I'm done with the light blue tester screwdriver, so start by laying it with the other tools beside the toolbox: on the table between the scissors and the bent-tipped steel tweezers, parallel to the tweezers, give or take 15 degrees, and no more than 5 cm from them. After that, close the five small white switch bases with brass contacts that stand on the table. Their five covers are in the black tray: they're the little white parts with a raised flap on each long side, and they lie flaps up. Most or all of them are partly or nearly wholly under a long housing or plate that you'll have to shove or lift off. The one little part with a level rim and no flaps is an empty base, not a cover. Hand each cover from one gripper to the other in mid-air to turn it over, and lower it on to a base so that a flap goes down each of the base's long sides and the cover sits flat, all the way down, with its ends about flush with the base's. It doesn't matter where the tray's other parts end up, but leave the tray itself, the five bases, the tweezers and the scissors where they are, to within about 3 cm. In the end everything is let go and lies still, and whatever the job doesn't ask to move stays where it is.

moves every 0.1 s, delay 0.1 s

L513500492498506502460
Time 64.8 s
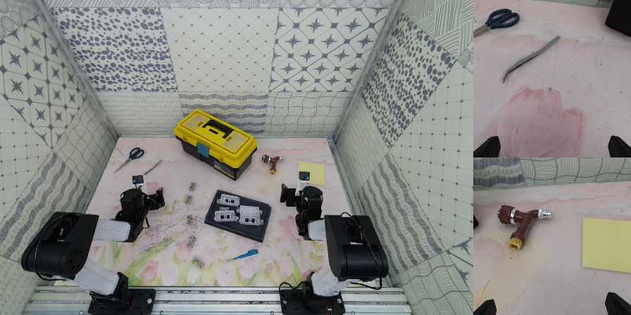C550 R557699381495540592600506503087 L409705377493547588599494511088

L526499484496511503460
L531498480495514504467
L536497478495516505488
L536501477493516505494
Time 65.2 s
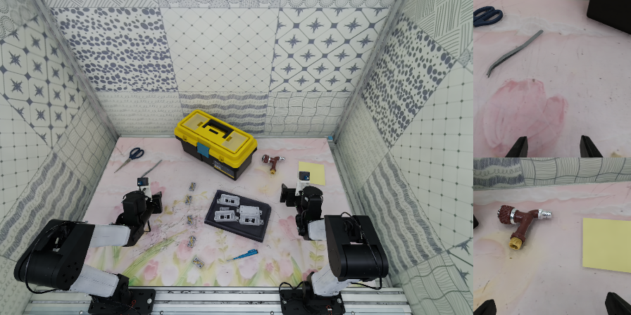C550 R557699381495540592600506503087 L416704373500549587600497502040

L534504476493516505500
L533505475492516506500
L534505474492516507500
L532505475492515506500
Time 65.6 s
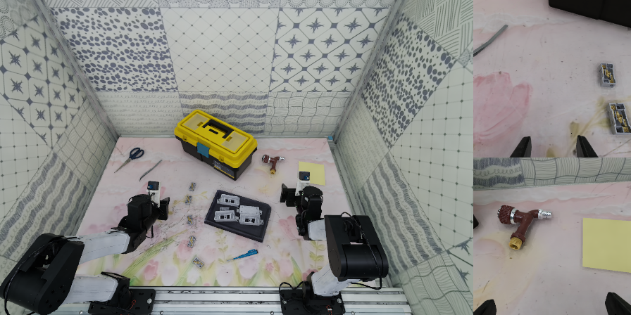C550 R557699381495540592600506503087 L429703365514554583599501483037

L532505474492516506500
L532504474492516507500
L531502477493515506500
L533499478494515506500
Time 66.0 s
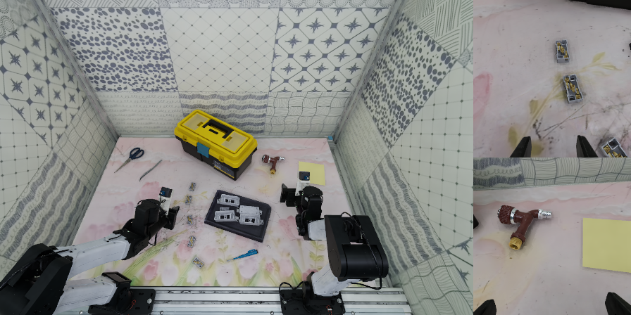C550 R557699381495540592600506503087 L440705356525561575594504465037

L534496480494515506500
L532494482495514505500
L532494482495514505500
L532495480495515506500
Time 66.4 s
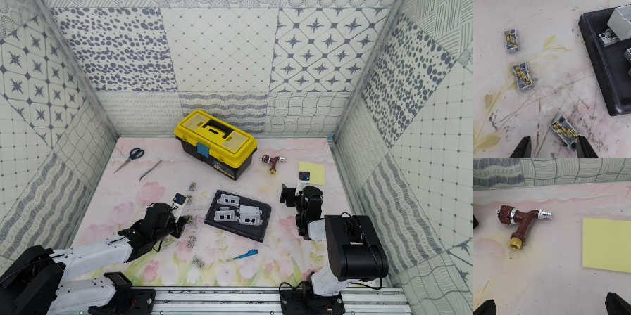C550 R557699381495540592600506503087 L450705349534567566586506450037

L531494481496514505500
L532495481496515505500
L533497480495515506500
L532498481495514506500
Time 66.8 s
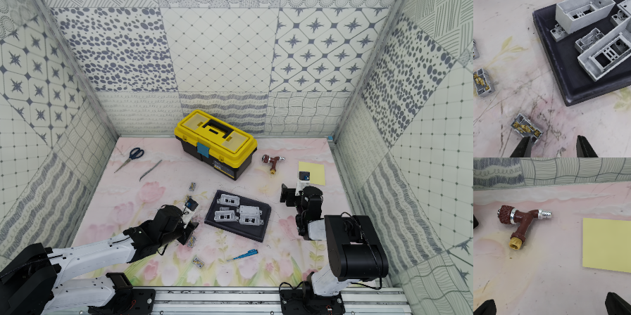C550 R557699381495540592600506503087 L460704342540571558578507437037

L533498480494515506500
L534498478494516506500
L532498479494515505500
L533498478494516505500
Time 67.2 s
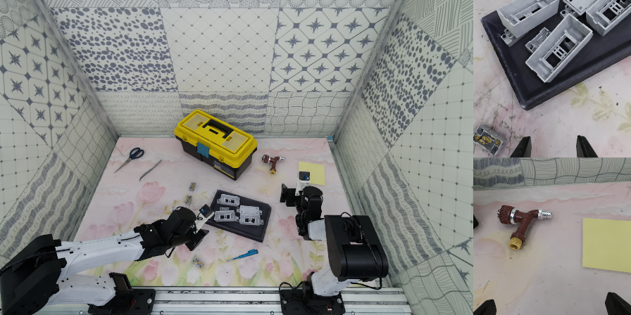C550 R557699381495540592600506503087 L470703335545576547566507425037

L534499477494516506500
L533499478494515505500
L534498477494516505500
L532499477494516505500
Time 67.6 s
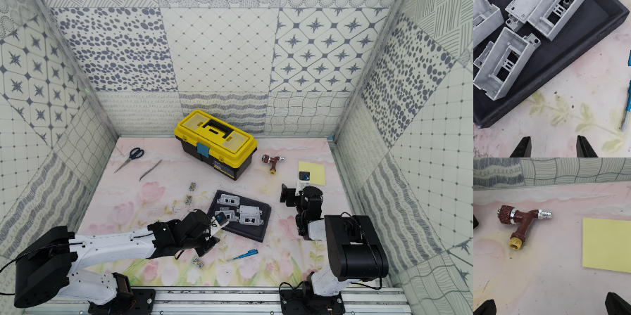C550 R557699381495540592600506503087 L482703327548581534552505414037

L532498478494515505500
L522499484495511504500
L517500486496510504500
L514500487497509504500
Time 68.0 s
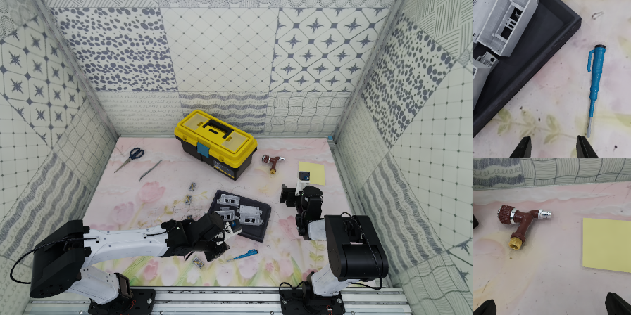C550 R557699381495540592600506503087 L490703322548584524541503409037

L516499487497509503500
L516499488497508502500
L513499491497507502500
L512499492498506502500
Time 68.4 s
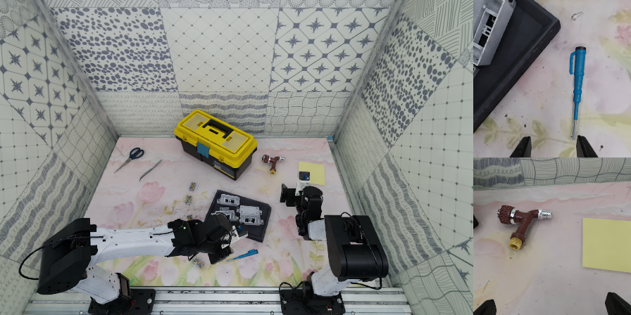C550 R557699381495540592600506503087 L493703319548586519535502406037

L511499492498506502500
L511499492498506502500
L511499492498506502500
L509499494498505501500
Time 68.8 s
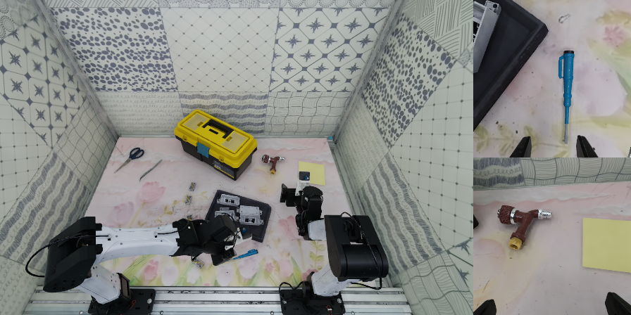C550 R557699381495540592600506503087 L496703317547587516530501405037

L506499495499503501500
L504499497
L504499497
L504498498
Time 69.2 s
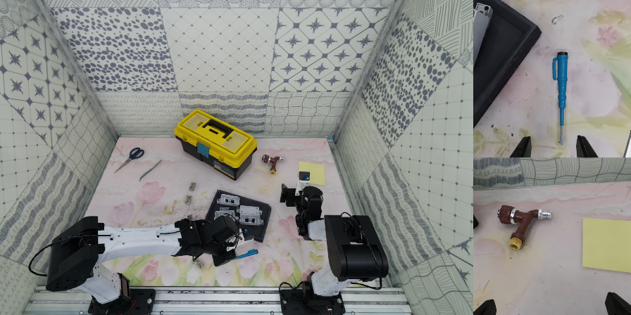C550 R557699381495540592600506503087 L497703316547587514529500404037

L504498499
L504499499
L502500499
hold
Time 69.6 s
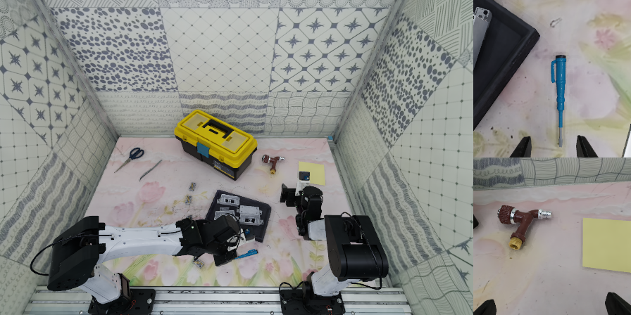C550 R557699381495540592600506503087 L498702316547587514528500404037

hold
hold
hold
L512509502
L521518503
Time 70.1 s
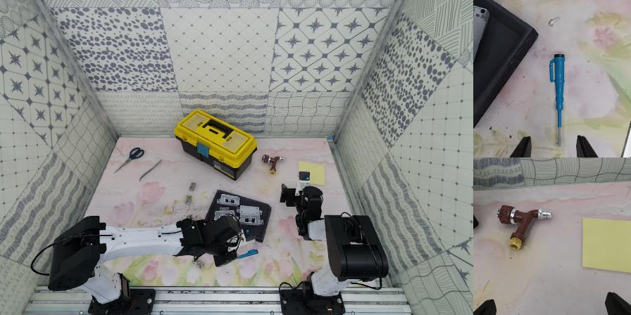C550 R557699381495540592600506503087 L498703315546588513527500404037

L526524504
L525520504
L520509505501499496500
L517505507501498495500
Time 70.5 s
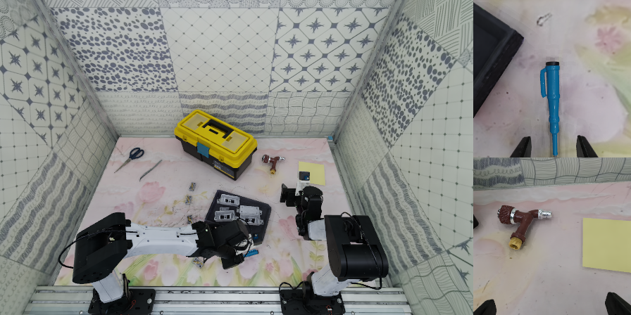C550 R557699381495540592600506503087 L503711315543590511525500403037

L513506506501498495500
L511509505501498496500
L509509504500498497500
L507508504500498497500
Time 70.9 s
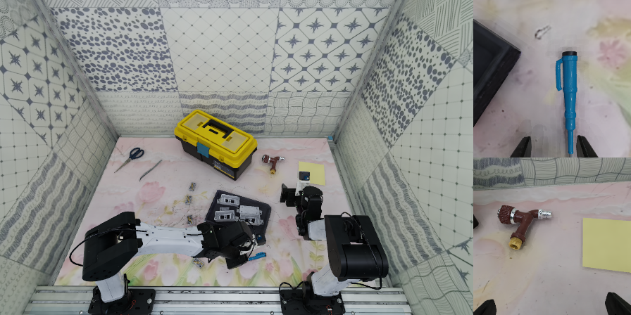C550 R557699381495540592600506503087 L507714316545588512525500403037

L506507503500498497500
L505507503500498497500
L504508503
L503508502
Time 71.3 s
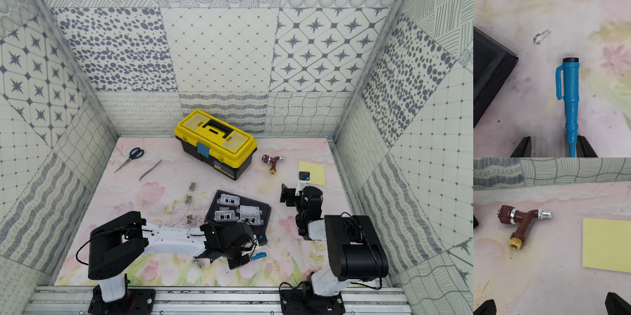C550 R557699381495540592600506503087 L508716316546588512525500403037

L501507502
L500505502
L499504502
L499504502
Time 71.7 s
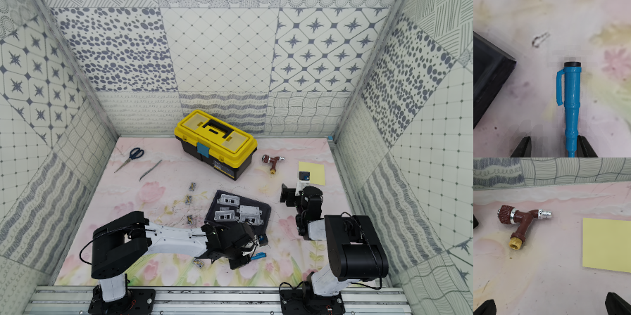C550 R557699381495540592600506503087 L509717316547587512525500403037

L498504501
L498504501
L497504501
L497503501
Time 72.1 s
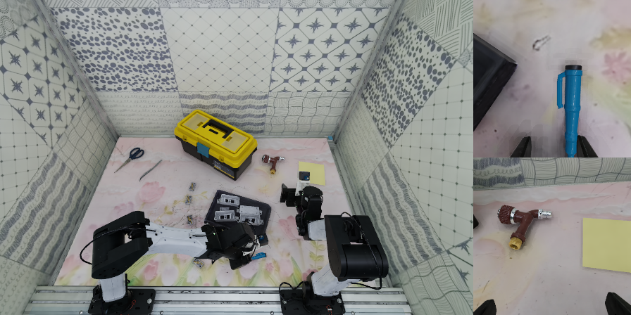C550 R557699381495540592600506503087 L510717317548587512526499403037

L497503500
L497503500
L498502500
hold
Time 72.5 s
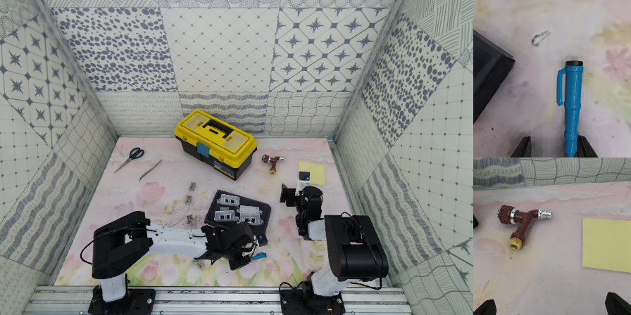C550 R557699381495540592600506503087 L509718316547587512526499404037

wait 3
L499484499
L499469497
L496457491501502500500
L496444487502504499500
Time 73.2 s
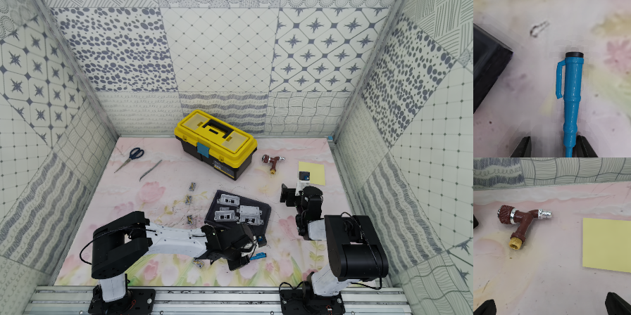C550 R557699381495540592600506503087 L507716316545589511526498404037

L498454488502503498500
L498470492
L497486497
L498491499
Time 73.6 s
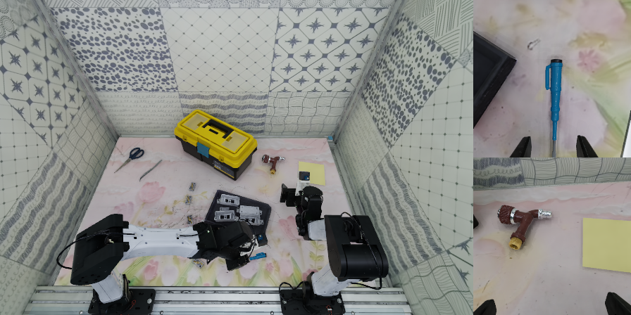C550 R557699381495540592600506503087 L507706313547588510524499403037

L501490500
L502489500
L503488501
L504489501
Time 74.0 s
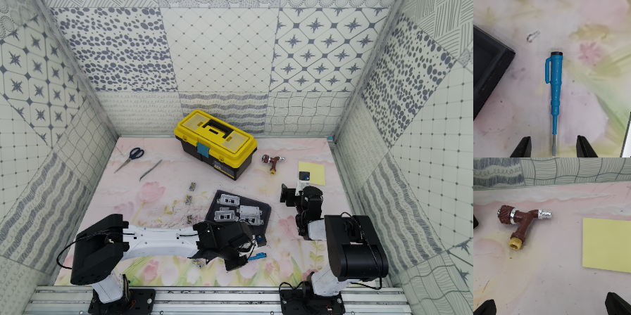C550 R557699381495540592600506503087 L506707313545589510524499403037

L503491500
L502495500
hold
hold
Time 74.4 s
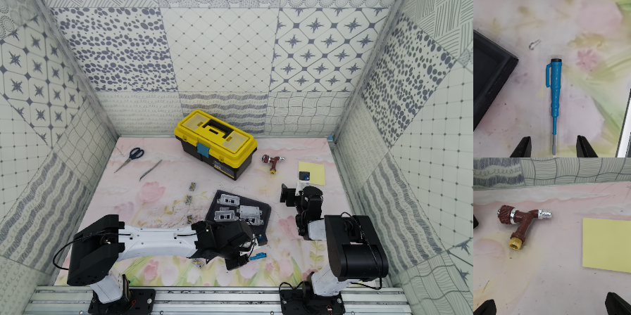C550 R557699381495540592600506503087 L507704313547588511524500403037

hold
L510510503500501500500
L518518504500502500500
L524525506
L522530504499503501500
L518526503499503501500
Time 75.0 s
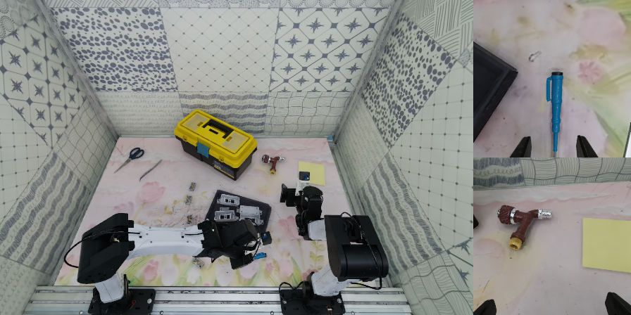C550 R557699381495540592600506503087 L511707314547587511524500403037

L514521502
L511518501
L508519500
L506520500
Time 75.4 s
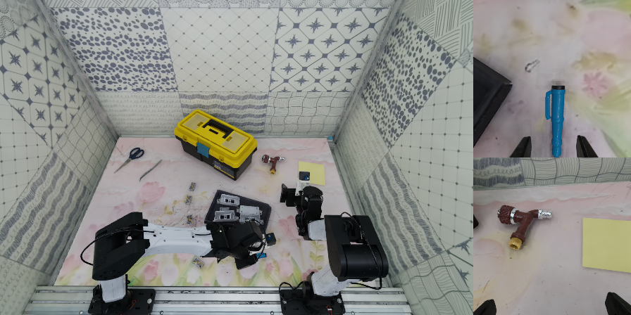C550 R557699381495540592600506503087 L515711315547587511524500403037

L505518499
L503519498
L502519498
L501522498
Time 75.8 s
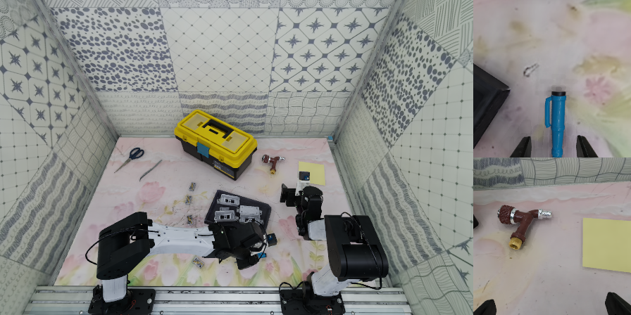C550 R557699381495540592600506503087 L516713315548587511524500403037

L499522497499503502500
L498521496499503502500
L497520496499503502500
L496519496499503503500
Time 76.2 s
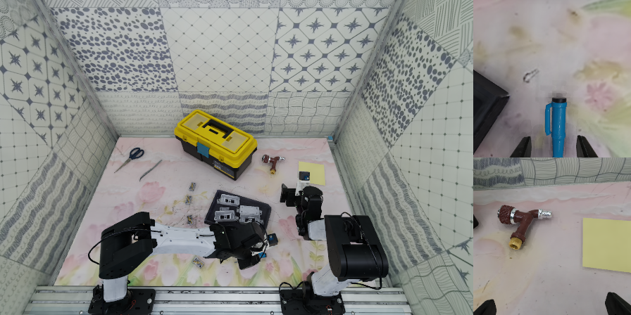C550 R557699381495540592600506503087 L517713316549586512523500403037

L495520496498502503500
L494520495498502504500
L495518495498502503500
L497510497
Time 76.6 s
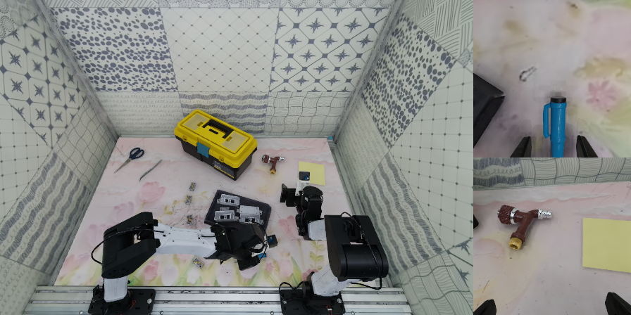C550 R557699381495540592600506503087 L516717315548587511523500403037

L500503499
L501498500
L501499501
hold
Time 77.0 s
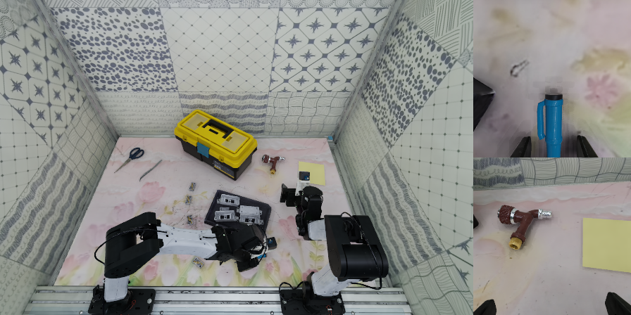C550 R557699381495540592600506503087 L516718314547588510521499402037

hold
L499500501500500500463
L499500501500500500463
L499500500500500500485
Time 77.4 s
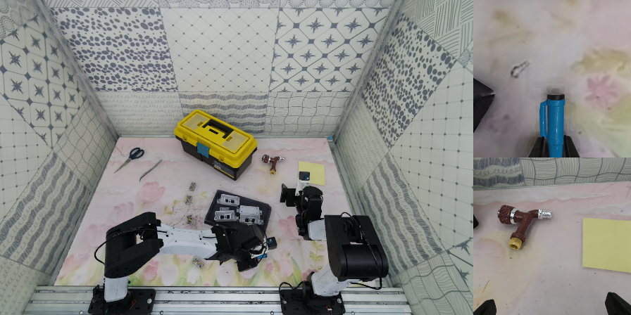C550 R557699381495540592600506503087 L516718315548587510521499402013

L499500500500500501489
L499500500500500500489
L499500500500500501489
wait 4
L497477502
L494455504500499500490
L484449512500497500490
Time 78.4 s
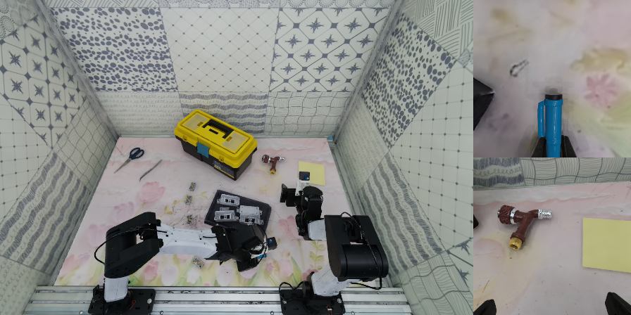C550 R557699381495540592600506503087 L515718314546588509521499402012

L478448521501495497490
L472458528501494497490
L478474521501495498490
L475484517500496500490
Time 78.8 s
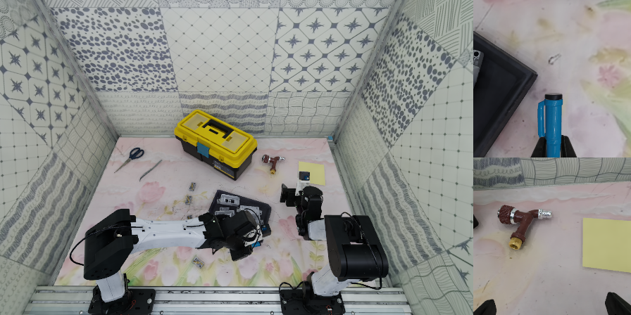C550 R557699381495540592600506503087 L508704323546588513527500404012

L471489518500496500490
L466487522500496499490
L474485520501496498490
L476483520502497497490
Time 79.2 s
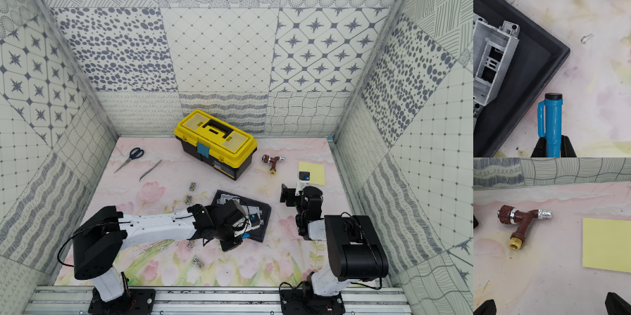C550 R557699381495540592600506503087 L499703330543589515533499406012

L475485520501497497490
L468486523501496498490
L475487520501496498490
L476486518501497497490
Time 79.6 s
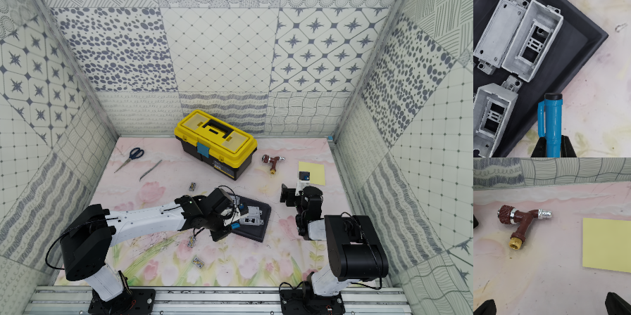C550 R557699381495540592600506503087 L491701336543589517537499407012

L474487519501497497490
L469486522501496497490
L475487519502497498490
L477487517502497498490
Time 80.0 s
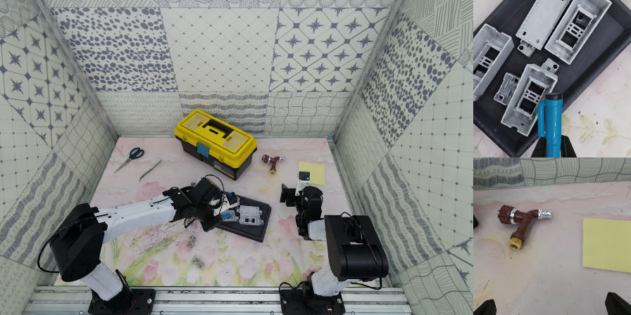C550 R557699381495540592600506503087 L481699346542589520544499410012

L475487518501498498490
L470486522501497497490
L475486519502497497490
L478483519502497497490
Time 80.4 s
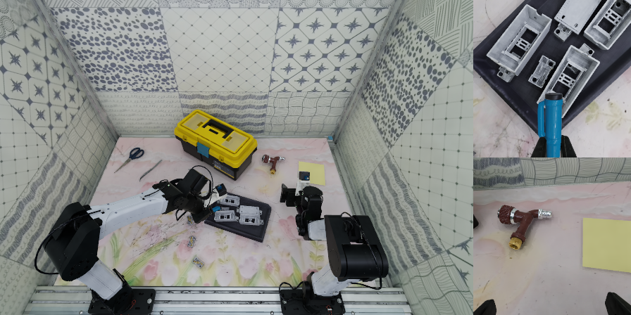C550 R557699381495540592600506503087 L471699352540589521549499413012

L478482520503498497490
L473481525503497497490
L478481524504497497490
L480482523504497496490
